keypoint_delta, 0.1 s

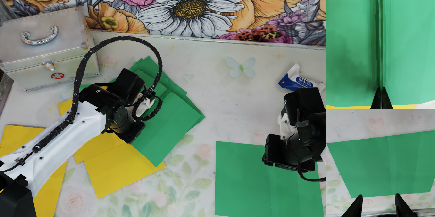R 277 652 142, -1 100 1, 98 1 -22, 47. L -96 707 243, 12 99 12, 77 -2 -64, 2. Camera 772, 0 92 40, 100 0 0

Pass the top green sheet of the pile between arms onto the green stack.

R442496524488498501475499449 L515464465505497513514497509
